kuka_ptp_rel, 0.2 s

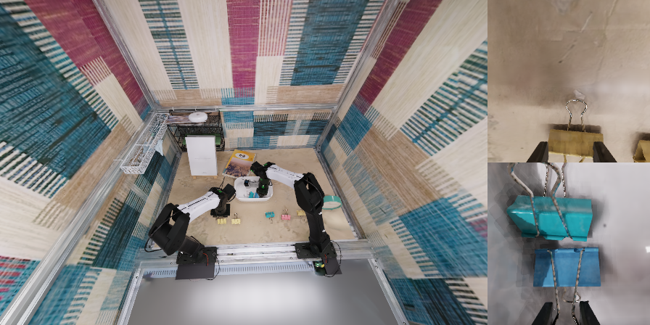R joints 36 122 94 -63 -6 -38, 315 -56 45, -9 8 -99, 96 -27 -11, 19. L joints -35 85 48 -53 -6 -35, 194 190 44, 3 10 -99, -2 -99 -10, 33. Camera -111 51 901, 63 -1 -78, -4 -100 -2

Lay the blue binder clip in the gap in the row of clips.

R: PTP_REL {A1 -0.07, A2 -0.19, A3 0.51, A4 -0.66, A5 0.00, A6 -0.07}
R: GRIP(6.7)
L: PTP_REL {A1 0.04, A2 -0.22, A3 0.33, A4 -0.83, A5 0.02, A6 0.06}
L: GRIP(34.5)
